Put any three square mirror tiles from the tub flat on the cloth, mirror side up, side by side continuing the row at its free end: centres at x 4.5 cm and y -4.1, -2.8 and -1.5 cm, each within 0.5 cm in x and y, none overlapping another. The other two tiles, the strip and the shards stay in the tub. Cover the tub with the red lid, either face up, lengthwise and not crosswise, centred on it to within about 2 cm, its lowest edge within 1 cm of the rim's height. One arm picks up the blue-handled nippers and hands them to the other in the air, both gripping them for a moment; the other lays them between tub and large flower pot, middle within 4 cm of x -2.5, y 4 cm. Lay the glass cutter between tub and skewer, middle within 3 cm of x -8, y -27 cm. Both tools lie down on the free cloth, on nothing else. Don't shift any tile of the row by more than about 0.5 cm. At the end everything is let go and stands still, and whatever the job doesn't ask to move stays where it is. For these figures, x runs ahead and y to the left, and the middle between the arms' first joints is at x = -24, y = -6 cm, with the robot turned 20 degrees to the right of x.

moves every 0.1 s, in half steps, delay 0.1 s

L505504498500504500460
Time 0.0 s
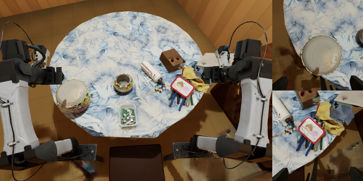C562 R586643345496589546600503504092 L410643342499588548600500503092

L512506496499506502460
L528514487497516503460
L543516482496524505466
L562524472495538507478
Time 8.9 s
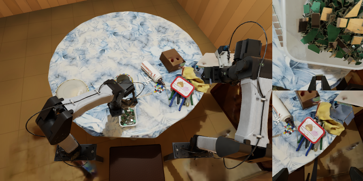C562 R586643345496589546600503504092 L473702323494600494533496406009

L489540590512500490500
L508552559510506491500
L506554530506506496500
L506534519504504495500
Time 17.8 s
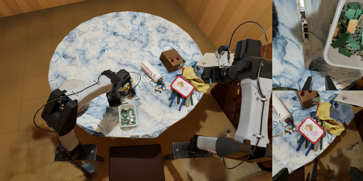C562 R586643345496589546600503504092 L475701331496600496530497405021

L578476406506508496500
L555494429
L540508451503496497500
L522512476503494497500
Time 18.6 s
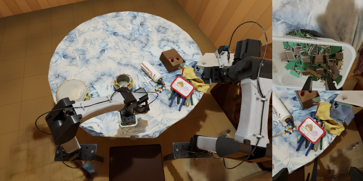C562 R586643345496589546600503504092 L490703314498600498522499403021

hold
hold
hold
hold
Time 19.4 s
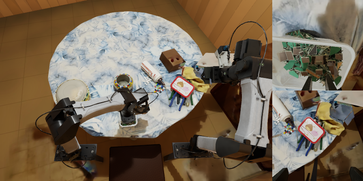C562 R586643345496589546600503504092 L491703314498600498524499403021

L500508500
L500510500
L500510500
L498510499
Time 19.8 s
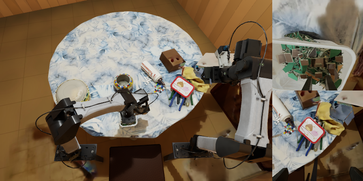C562 R586643345496589546600503504092 L491704314499600499523499403021

L498508499
L498506499
L499504502
L499504502
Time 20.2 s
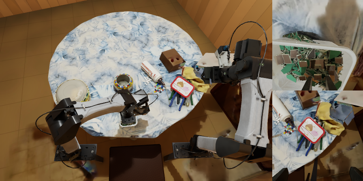C562 R586643345496589546600503504092 L491705314499600499523499403021

L499504502
L499504502
L497504501
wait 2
L500502500499500502495
L500502500499500502495
L500502500499500502494
L500502500499500502494
L500502500499500502494
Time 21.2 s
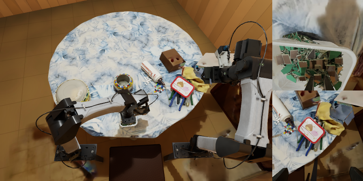C562 R586643345496589546600503504092 L491705314499600499523499403014

L500502500499500502495
L500502500497500501495
L500502500498500499495
L500502500498500499495
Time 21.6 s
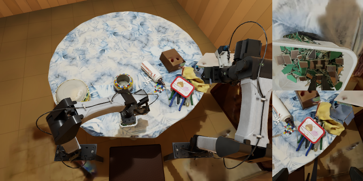C562 R586643345496589546600503504092 L491705314499600499523499403009

L498502499499500502495
L498500499499500502507
L500496500
L502494501
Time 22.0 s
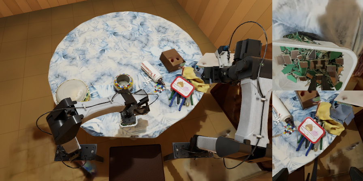C562 R586643345496589546600503504092 L491705314498600499523499403009

L502490501
L502488501
L504486501
L504476501
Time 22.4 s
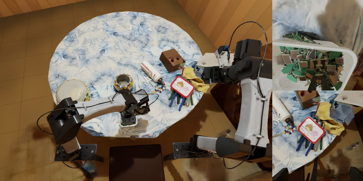C562 R586643345496589546600503504092 L491705314497600498523499403009

L506464502
L493454519502498494500
L483444539506496489500
L456452567507492488500
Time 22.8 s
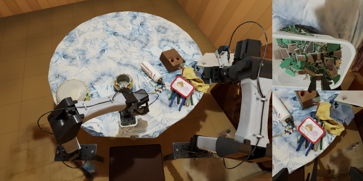C562 R586643345496589546600503504092 L488703314493600495525497403009

L434456589509490488500
L415458600509490486500
L407464599509492488500
L425494581508498490500
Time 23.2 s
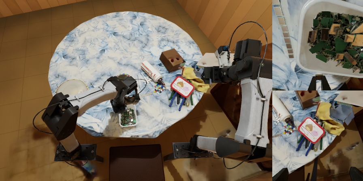C562 R586643345496589546600503504092 L476702327495600495535497406009

L449524562509504493500
L477542532507508494500
L489550511503508499500
L493544502501506498500
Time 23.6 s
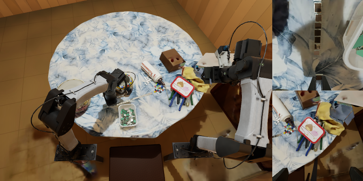C562 R586643345496589546600503504092 L469707337498600497538498407009

L495532502
L495522502
L495516502
L495506502
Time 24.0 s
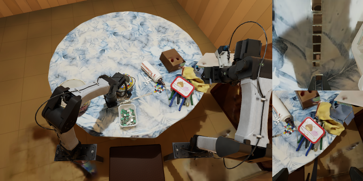C562 R586643345496589546600503504092 L468715336498600497536498407009

L496498505
L498492506
L498492506
L497492507
L498492506
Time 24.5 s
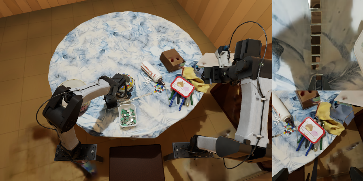C562 R586643345496589546600503504092 L468716336497600496536498407009

L498490506
L499490502
L501490503
L503490503
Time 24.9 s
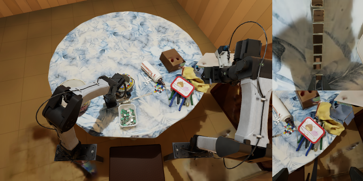C562 R586643345496589546600503504092 L467716336497600496535498407009

L503490503
L503492503
L504494501
hold
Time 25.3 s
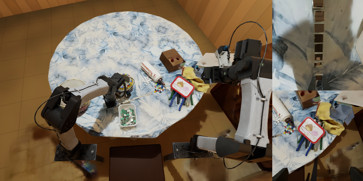C562 R586643345496589546600503504092 L468715337498600498535499406009

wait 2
L502502501
L501506503
L501510503
L500514500
L497516497
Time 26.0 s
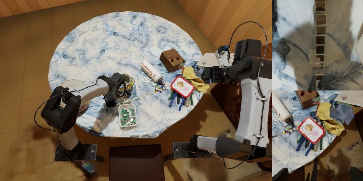C562 R586643345496589546600503504092 L468715338500600500535500406009

L496520494
L496518494
L496516494
L496514494
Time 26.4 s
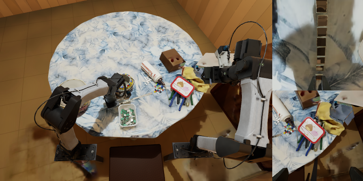C562 R586643345496589546600503504092 L468716338500600500535500406009

L498512495
L498512495
L497512497
L497512497
L497510497
L499506497
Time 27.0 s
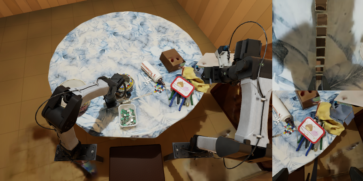C562 R586643345496589546600503504092 L468717337499600499536499407009

hold
hold
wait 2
L500500500500500500514
L500500500500500500509
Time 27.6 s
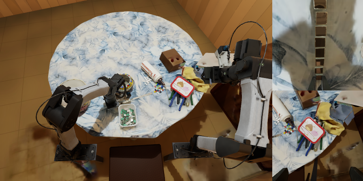C562 R586643345496589546600503504092 L468717337499600498536499407012

hold
hold
hold
hold
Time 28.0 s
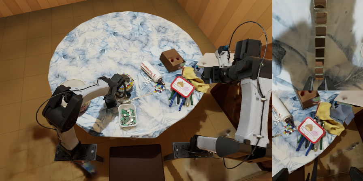C562 R586643345496589546600503504092 L468717337499600498536499407019

hold
L500498500500500500510
L500494500500500500510
L500492500500500500506
L500488500
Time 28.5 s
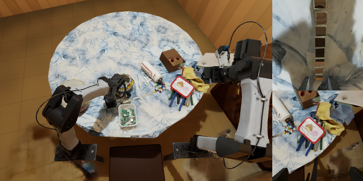C562 R586643345496589546600503504092 L468717337499600498536499407028

L502486501
L503482503
L503480503
L504478506
L505464508
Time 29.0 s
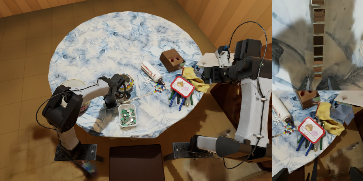C562 R586643345496589546600503504092 L467717336498600497536498407028

L507450509
L511420517508500497500
L517394523511500493500
L542382501514504490495
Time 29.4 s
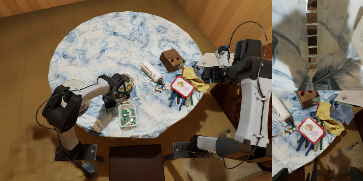C562 R586643345496589546600503504092 L466713334495600492536494407028

L567382476516508491495
L596414438514510490494
L615446417512510492500
L611468409509506493500
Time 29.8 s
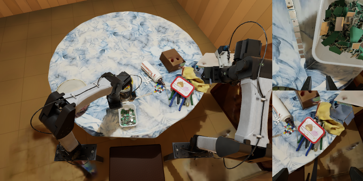C562 R586643345496589546600503504092 L478701325496600496525497403021

L606472412508502495500
L588486437507496494500
L574502457507492494500
L544512480503490497500
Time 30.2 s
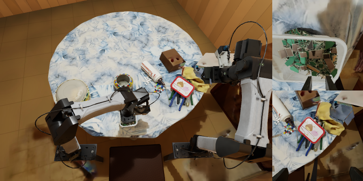C562 R586643345496589546600503504092 L491700312496600497519498402021

L530512499503490497500
L518502503503492497500
L515496501503494497500
L513490501503496497500
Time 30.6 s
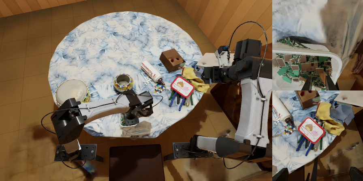C562 R586643345496589546600503504092 L494703311496600497522498403021

L513490501
L513490501
L511490500
L510490502
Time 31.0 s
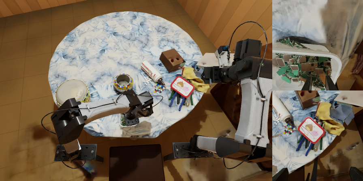C562 R586643345496589546600503504092 L495703311496600497523498403021

L509490504
L509492505
L505494504
L501496503
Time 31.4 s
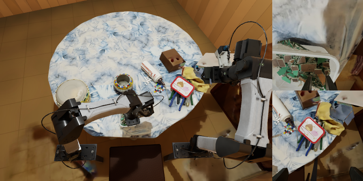C562 R586643345496589546600503504092 L496703311497600498524499403021

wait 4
L500502500
L500506500
L500510500
L498514499
L494516498
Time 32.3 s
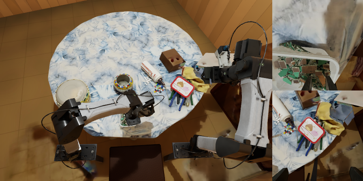C562 R586643345496589546600503504092 L497703311499600499524499403021

L491520495
L489520494
L486520492498500506500
L484520492497500507500
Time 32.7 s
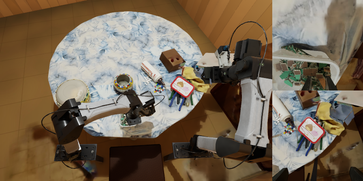C562 R586643345496589546600503504092 L498703312501600500524500403021

L484520492497500507500
L482520491497500507500
L481520493497500507500
L485516494498500506500
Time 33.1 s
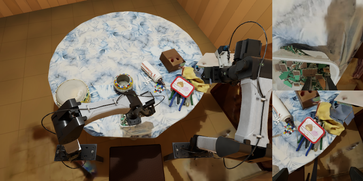C562 R586643345496589546600503504092 L498703311500600499523499403021

L491510496
L494506500
L497504501
hold
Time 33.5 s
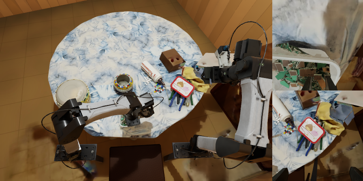C562 R586643345496589546600503504092 L496705311499600499523499403021

hold
L500502500499500502495
L500502500499500502495
L500502500498500499494
L501502498498500499494
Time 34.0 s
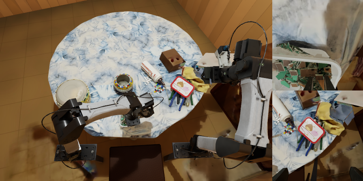C562 R586643345496589546600503504092 L496705311498600499523500403016

L501500498498500499494
L501500498498500499495
L501500498498500499495
L501500498500500500495
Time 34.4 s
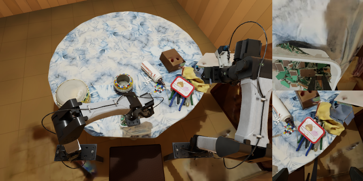C562 R586643345496589546600503504092 L496705311498600499523500403010

L501502498500500500495
L500500500500500500495
L500500500500500500507
R502504501501502503495 L500498500
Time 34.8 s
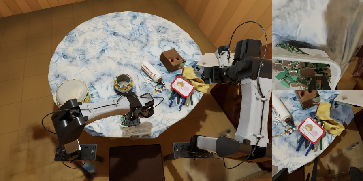C562 R586643345496589546600503504092 L496705311498600499523500403009

R503508503502502507495 L500496500
R506522507504506517494 L500494500
R507534509507508526494 L500490500
R507546509510510540494 L500488500
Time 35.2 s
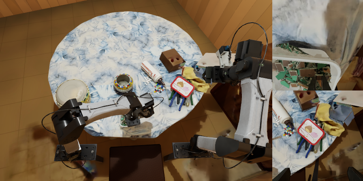C562 R589647347493588548600507501083 L496705311498600499523500403009

R507550511515510551494 L502486501
R503556514517512562494 L504476501
R498560516521512570494 L504468501
R496560518522512572494 L494456515
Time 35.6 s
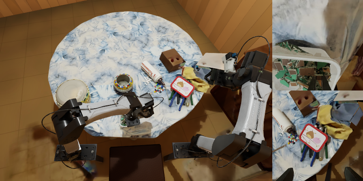C562 R595658350478580556594532492075 L495705310496600498523499403009

R494556517523512575494 L488444527503498493500
R493552519525512576494 L461450552504494491500
R495556519522512579494 L440454569506492489500
R497562520518512582494 L414458581506492489500
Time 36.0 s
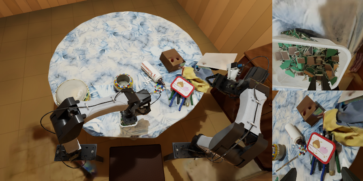C562 R599669354462561570579561490066 L489701317495600497529499404009

R497562518518512584494 L392468581505494491500
R497560514518512584494 L387480579504496495500
R496560509514512587494 L390486576504498495500
R494560504510512592494 L423514556504504495500
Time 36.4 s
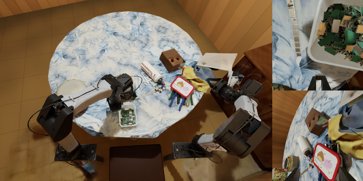C562 R603679360454538581559580496058 L472700329496600496538498408009

R490564498504510598494 L453538540506508496500
R481588488486502589494 L482546519503512497500
R476618484468496580494 L492548505500510500500
R475610488471494553494 L494542500500506500500
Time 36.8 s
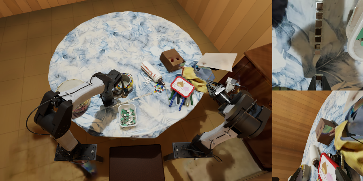C562 R604693363450511586529595505048 L465709336498600498537499407009

R476588491482494532494 L494534500
R471556493488492519494 L496524500
R468534494493490512494 L496518500
R470516495495490509494 L496508500
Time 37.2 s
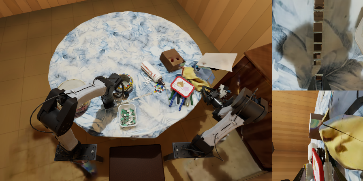C562 R603703363449510585519598500040 L465714335498600498537499407009

R477510493495492507494 L495502502
R483508494498494506494 L497498503
R483506494499494504494 L497496503
R483508494498494506494 L497496503
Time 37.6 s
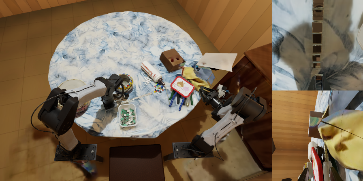C562 R602704363448510585518598500030 L465715335498600498536499407009

R483508494496494505494 L497496503
R486508492496496505500 L497496503
R491504495 L497496501
R497502497 L499496502
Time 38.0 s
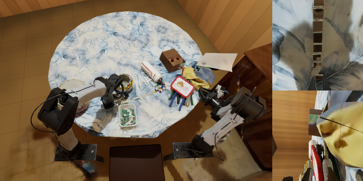C562 R600704362446510583515599498025 L465715335498600498536499407009

L499496502
L501496503
L501496503
L502496501
R495502502 L503496503
R492502503501498498500 L504498506
